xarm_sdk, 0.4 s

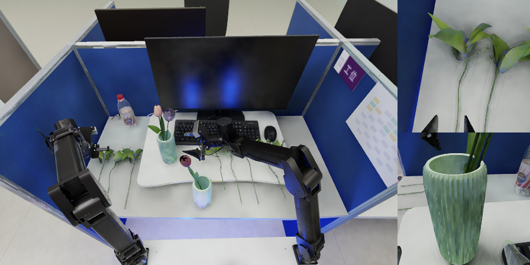R 390 125 189, 10 97 -22, 99 -10 -2, 87. L 355 534 166, 36 21 -91, 16 -97 -17, 23. Camera -114 72 854, 64 0 -77, -2 -100 -2
right.set_servo_cartesian([389.7, 125.5, 189.4, -174.3, -77.0, 78.5])
right.set_gripper_position(839)
left.set_servo_cartesian([354.6, 533.5, 166.2, -169.6, -22.6, 5.5])
left.set_gripper_position(226)

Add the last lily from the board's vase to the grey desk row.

right.set_gripper_position(847)
left.set_servo_cartesian([355.3, 533.7, 168.1, -169.6, -22.9, 5.4])
left.set_gripper_position(228)
